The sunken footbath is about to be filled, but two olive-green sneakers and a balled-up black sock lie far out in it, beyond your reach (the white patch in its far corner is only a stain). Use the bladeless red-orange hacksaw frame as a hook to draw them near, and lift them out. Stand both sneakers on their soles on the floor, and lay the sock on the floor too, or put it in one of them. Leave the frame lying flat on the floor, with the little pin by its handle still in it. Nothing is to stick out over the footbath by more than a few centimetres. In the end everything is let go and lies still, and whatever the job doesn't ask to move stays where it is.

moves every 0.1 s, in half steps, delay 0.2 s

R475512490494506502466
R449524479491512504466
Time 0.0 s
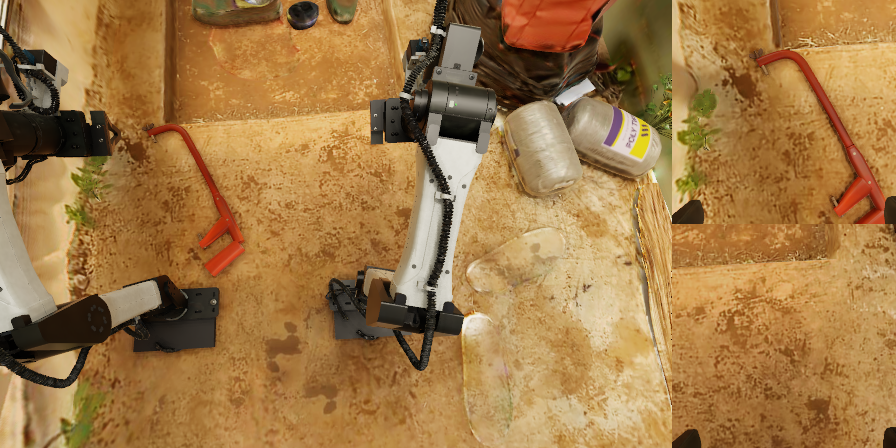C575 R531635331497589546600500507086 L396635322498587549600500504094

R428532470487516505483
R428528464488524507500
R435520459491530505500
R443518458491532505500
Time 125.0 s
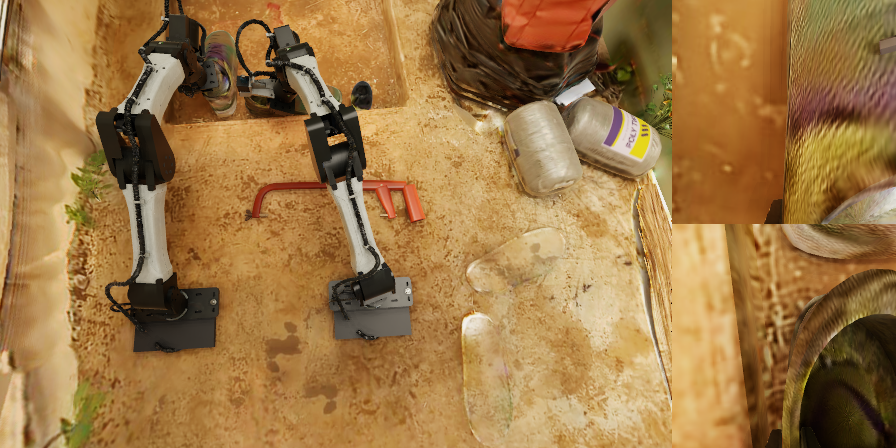C575 R458709382456590507500492600010 L413710401490591541598501522011

R501366530525500514491 L500344504519502499490
R501390519520498512491 L499356515523502499490
R505368502519498510491 L497336497523502499490
R506370504520498512491 L496344500523500499490
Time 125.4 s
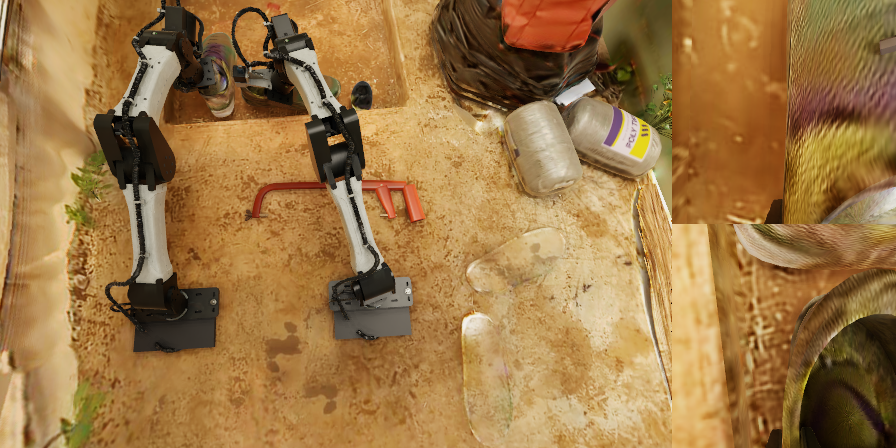C575 R457703385455589510501489599010 L413704397490593534598503521011

R504374509521498511491 L497348508528500500490
R501372514524498512491 L498356522532502498490
R502336506525498514491 L495330504530502499490
R501334508527498515491 L495338504530502499490
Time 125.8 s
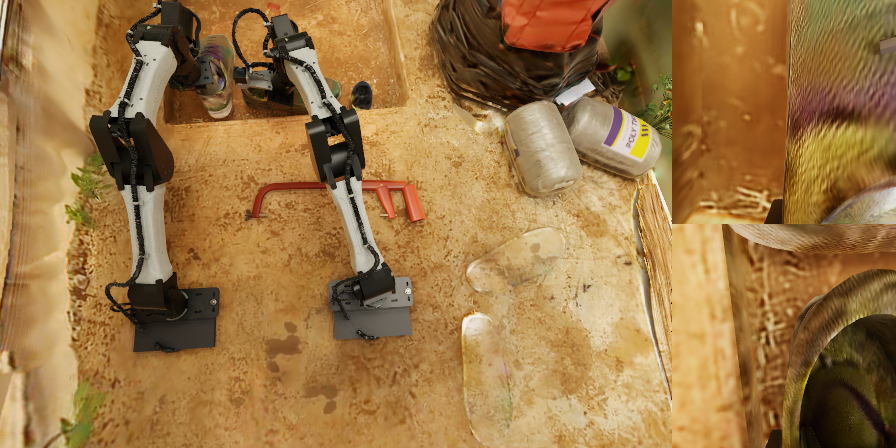C575 R458703383456589507500492600010 L413699394490594532598503521011

R500340511527500515491 L496346506530500499490
R501354513527500515491 L496358517532500498490
R506342476518500512491 L492352484528500500490
R506352476517500511491 L492362484526500501490
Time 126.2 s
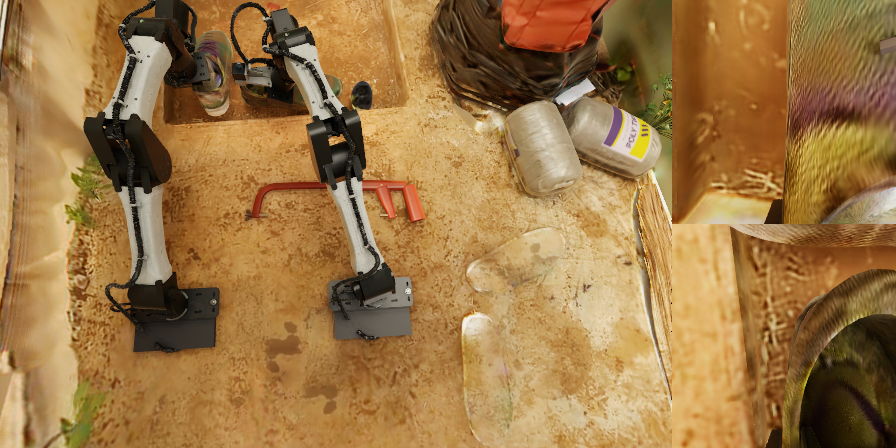C575 R458698383455589509500490599010 L413694393490594532598503521011

R505360479517500511491 L491370488526500501490
R511350457512500508491 L486358475528500500490
R512364437505500507491 L483378451524500501490
R515370417500500506491 L478392427522500502490
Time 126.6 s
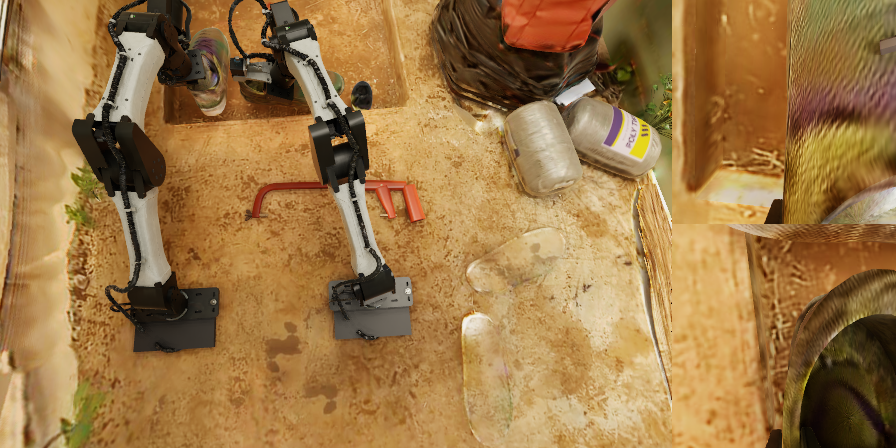C575 R459690379456589509500490600010 L412687386490595530598504521011

R513376411498500507491 L478394433529500502490
R510394410498500507491 L478402444536500503490
R509412413498502507491 L475414452537500503490
R510430410497502508491 L472424451536498503490
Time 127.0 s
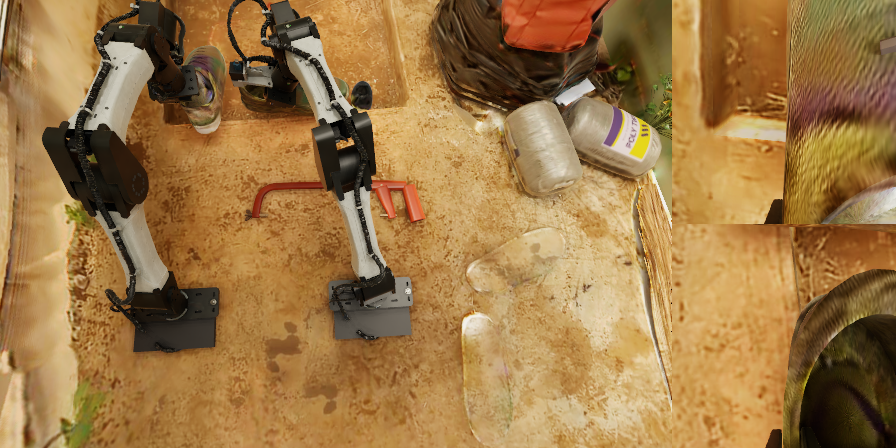C575 R462684368458591502500498600010 L411684370490596525598505520011

R505432436502502510491 L473428476536498503490
R502436450505502513491 L473432474536498503490
R500442455508504514491 L472436468536498503490
R501450448505504513491 L469440448532498505490
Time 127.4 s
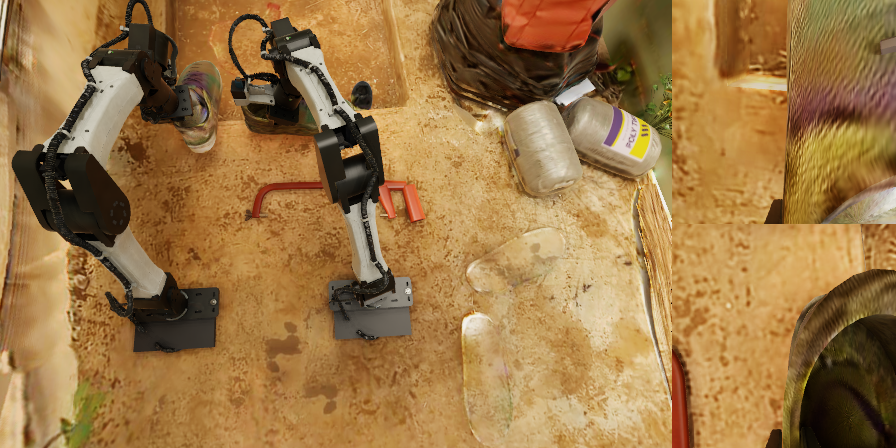C575 R464686355461592492500508600010 L410683359489596527598505520011

R494444464510504513491 L472436466532498505490
R488446481515502516491 L472438468534498504490
R486454491517502517491 L473444463534498504490
R489464489517502517491 L470454445530496505490
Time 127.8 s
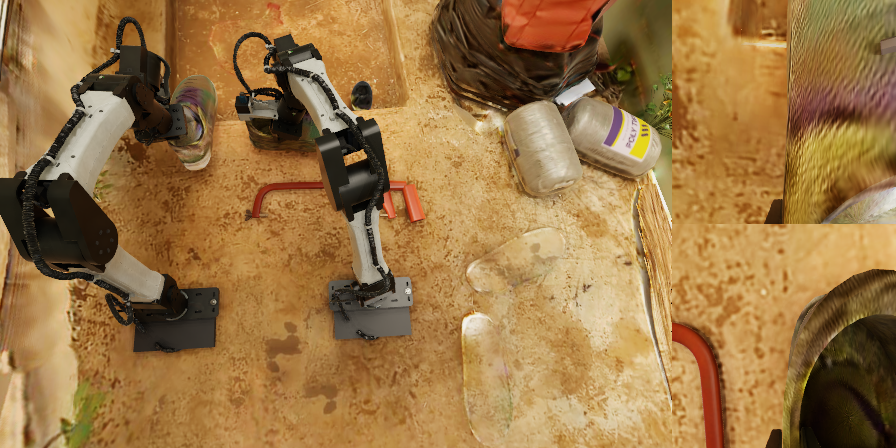C575 R466689348463592487501515599010 L408683348489595528598505520011

R489458494517502515491 L474450461528498506490
R487460501517502517491 L475452465530498505490
R484462508519502516491 L473458459528498506490
R486472508519502516491 L470466439526498507490
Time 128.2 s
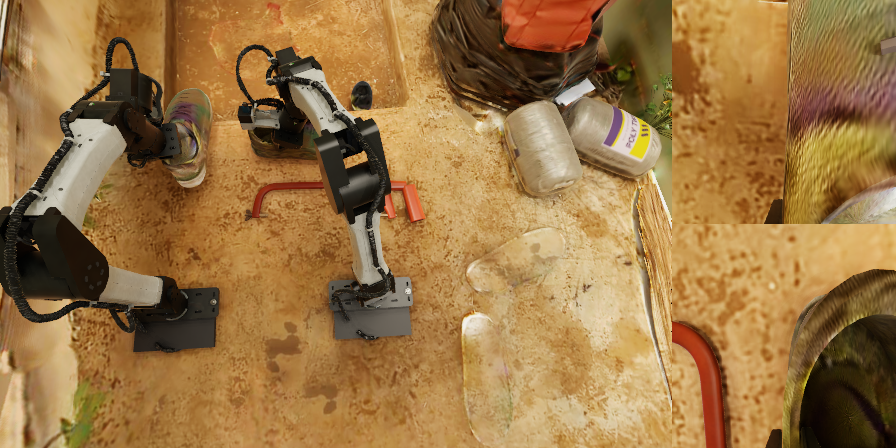C575 R467695345462592486502516599010 L406682336488595529598506520011

R486464508519502516491 L473462457526498507490
R486480508517502515491 L475464458526498507490
R487494510514502514491 L475472452524498506490
R485506510514502514491 L473480437522498507490
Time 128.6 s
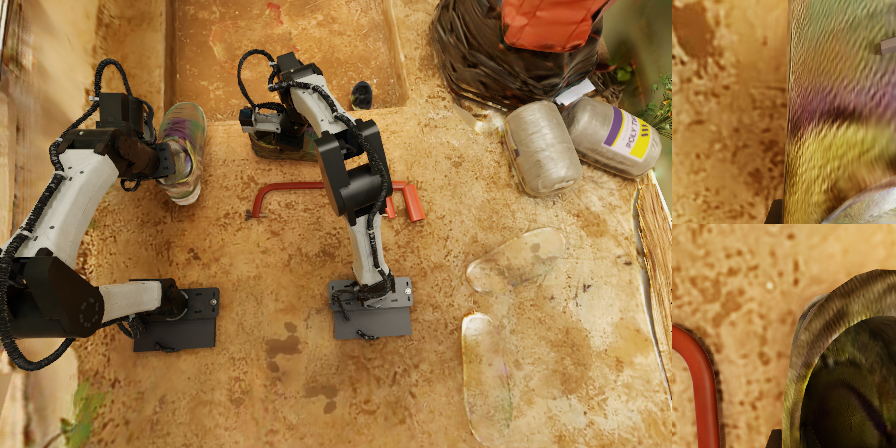C575 R467696345461591488501514599010 L404682326488594531598506521011

R484502513514502514491 L474496446522498507490
R482496515513502512491 L479512457520498507490
R483494517513502512491 L483528479519498505490
R483494517513502512491 L484530502521498505490
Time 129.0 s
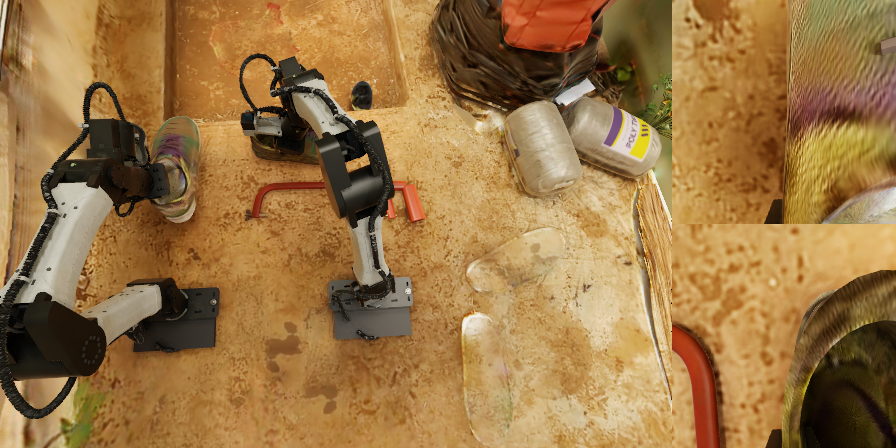C575 R467698344461591488502513599010 L402687312487594530597507521011

R483494517513502512491 L485518523527498504490
R483494517513502512491 L486496536530500505490
R483494517513502512491 L486498536528500506490
R483494517513502512491 L486500531526498505490
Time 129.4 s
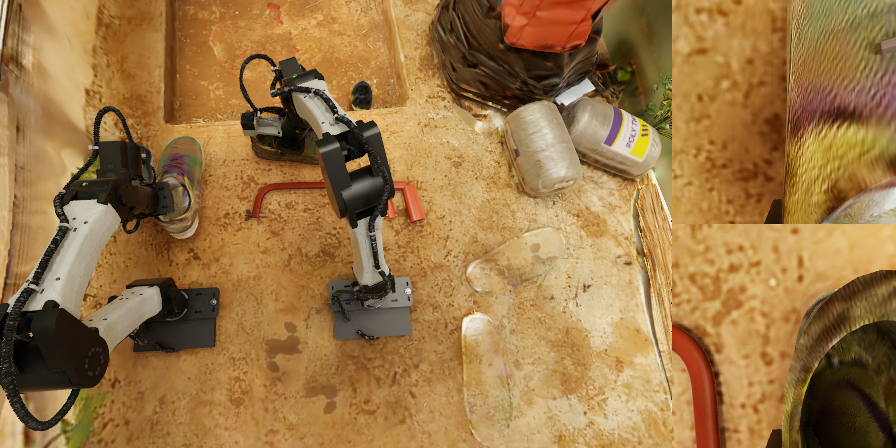C575 R467698344461591488502513599010 L401693310486595530597507521011

R483494517513502512491 L487504528523498504490
R483494517513502512491 L488504524521498505490
R483492517513502512491 L489506521519498504490
R483492517513502512491 L488508520519498504490
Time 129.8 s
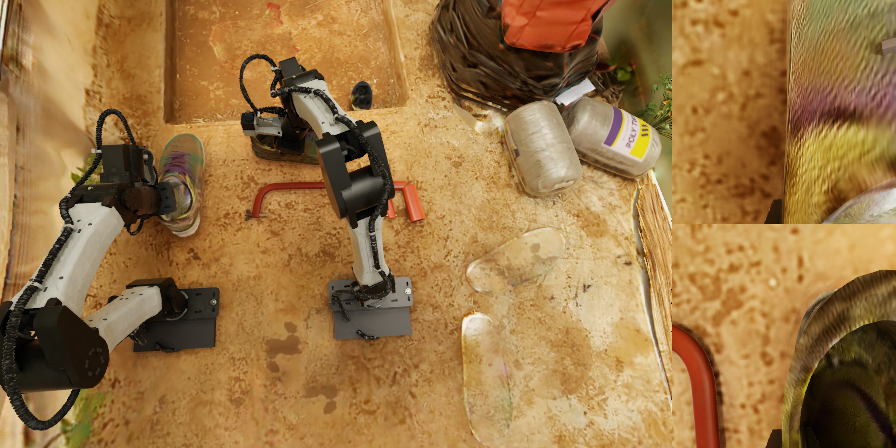C575 R467698344461591488502513599010 L401695312486593533598507521011

R483494517513502512491 L489512517517498504490
R483492517513502512491 L489510515514498503490
R483494517513502512491 L489506511512498504490
R483492517513502512491 L489504511512498504490
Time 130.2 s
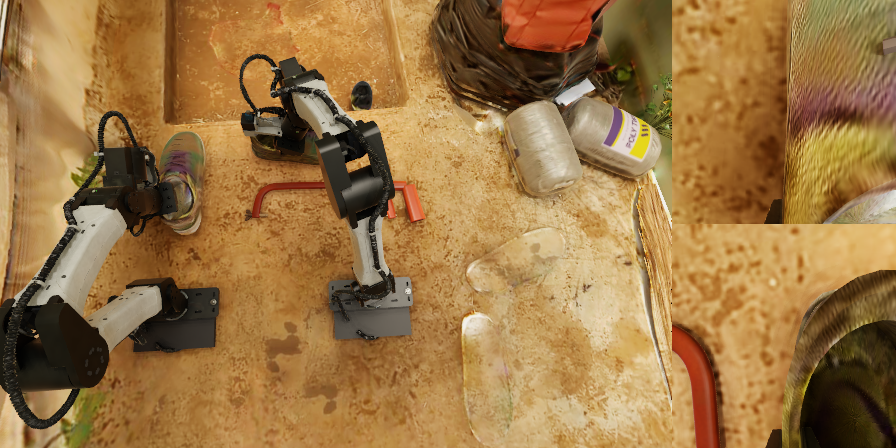C575 R467698344461591489502513599010 L401696313486592536597507521011

R483492517513502512491 L490502506510498503490
R483492517513502512491 L490502506510498503490
R483492517513502512491 L490500506510498503490
R483492517513502512491 L490500506510498503490
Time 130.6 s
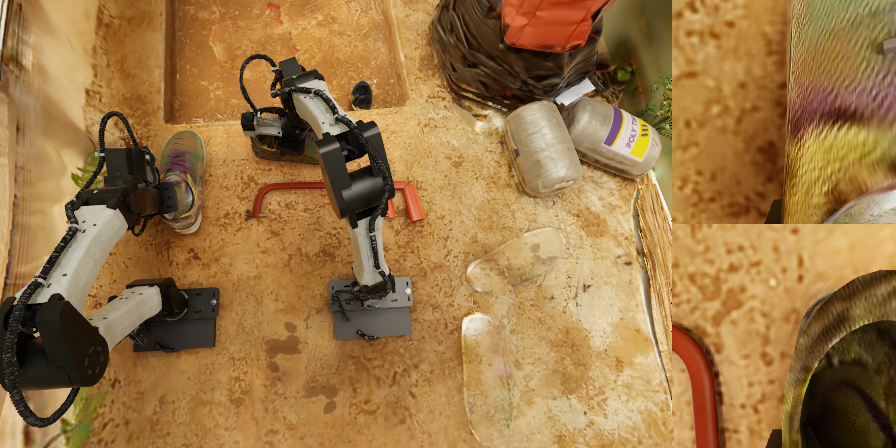C575 R467698344461591489502513599010 L401697313486592536598506521011

R483492517513502512491 L490500506510498503490
R483492517513502512491 L490500506510498503490
R483492517513502512491 L490500506510498503490
R483492517513502512491 L490500506510498503490
R483492517513502512491 L491498504508498503490
R483492517513502512491 L491496504508498503490
R483492517513502512491 L493496503506498504490
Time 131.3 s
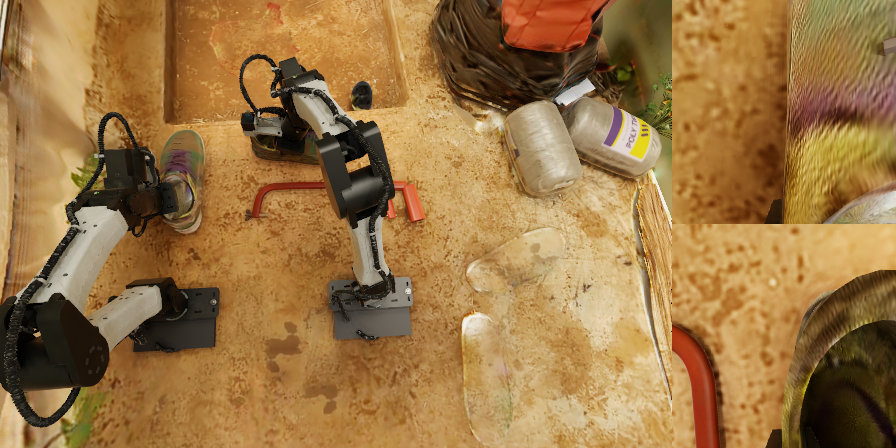C575 R467698344461591489502513599010 L401697314486592538598506521011

R483492517513502512491 L493496503506498504490
R483492517513502512531 L493496503506496504526
R483492517513502512531 L493496503506498504526
R485490517511502511522 L493494503506498504519
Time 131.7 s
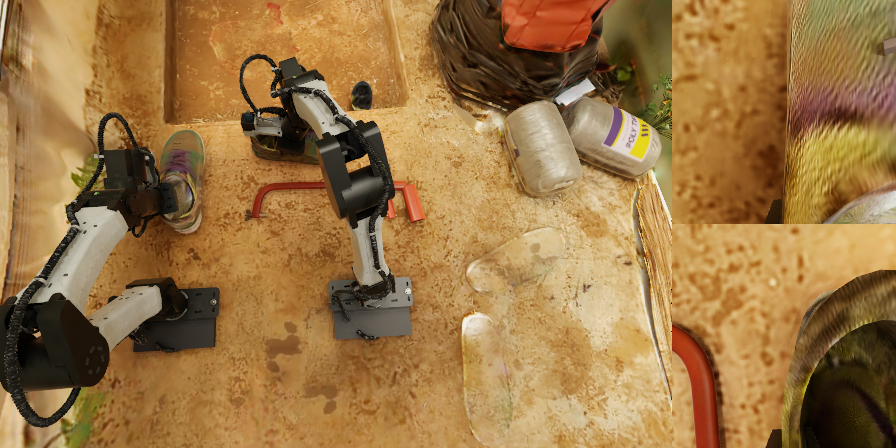C575 R466699345460591490502511599028 L401697314486591538598506521026

R488484509507500508500 L494496500
R493482503502500506500 L494498496
R495482498 L494498496
R496484495 L494498496
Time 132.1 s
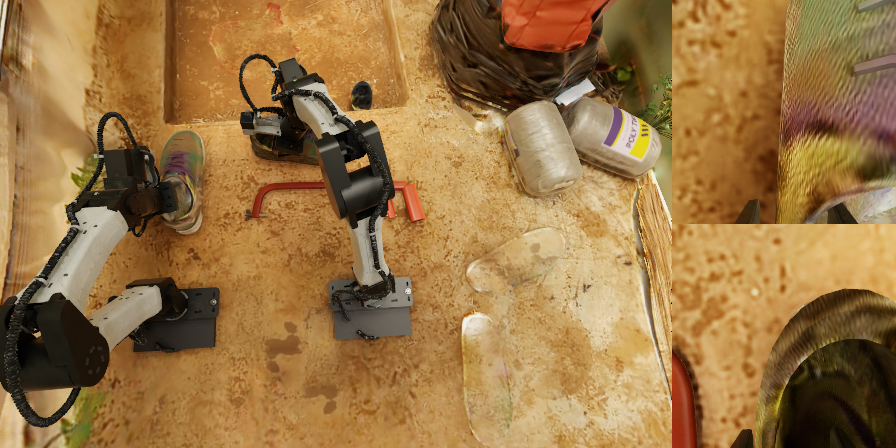C575 R465699346458590494502508600040 L401697314486591539598506521035

R496484495 L494496496
R496484495 L494496496
R496484495 L495496498
R497484497 L495494498
R499484496 L496494500
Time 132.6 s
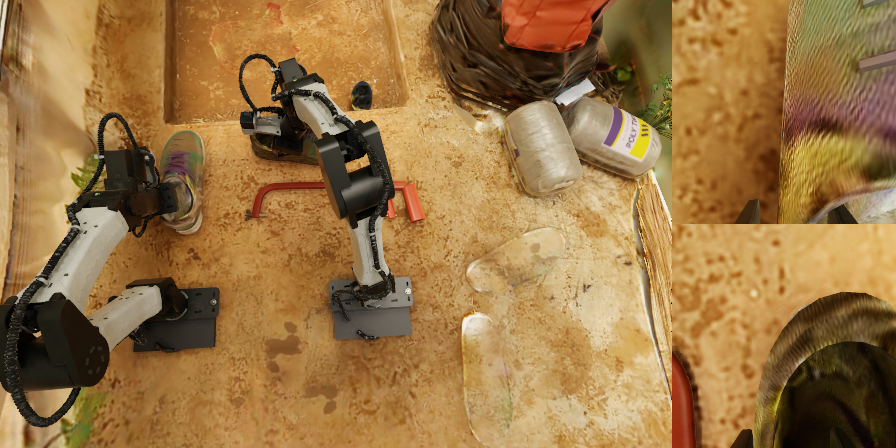C575 R465699346457590494502508600040 L400697314485591539597507521035

R499484498 L495494498
R499484498 L495494498
R500486500 L496494500
R498486501 L496494500
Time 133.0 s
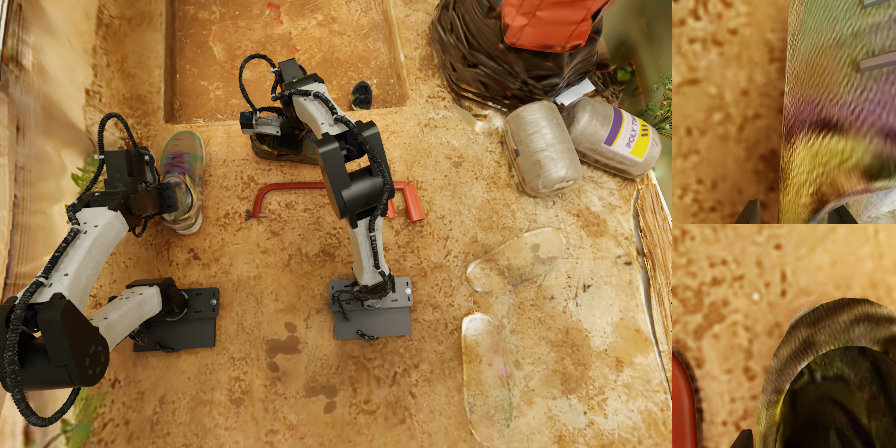C575 R465699346456590493501508600040 L400697314485591539597507522036

R500486500 L496494500
R500486500 L495494498
R500486500 L495494498
R500486500 L496494500
R500486500 L496494500
R500486500 L497494499
R500486500 L497496499
R500486500 L497494499
R500486500 L497494499
R500486500 L497494499
R500486500 L497494499
R500488500 L497494499
R500488500 L497496499
R500490500
R500492500
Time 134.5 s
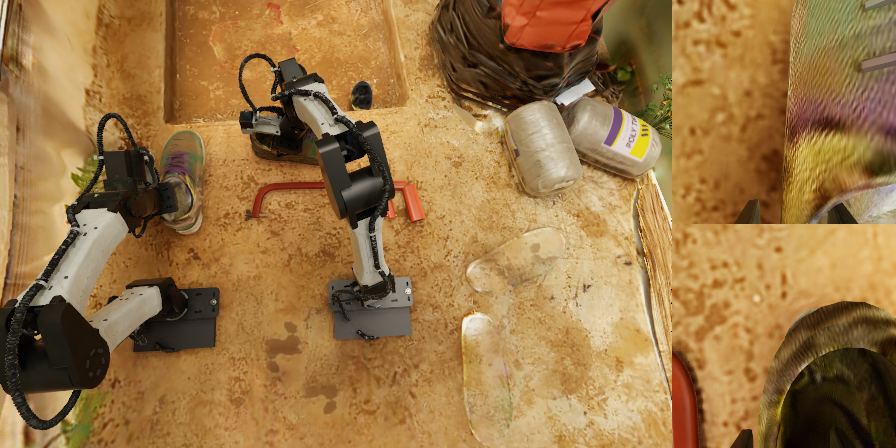C575 R465698346456590493502508600040 L400697314484590540597507522036

R500494500
R500494500
R502446499503500501540 L500456500
R502398499503500501540 L500410500
R508370505502506499530 L500368500
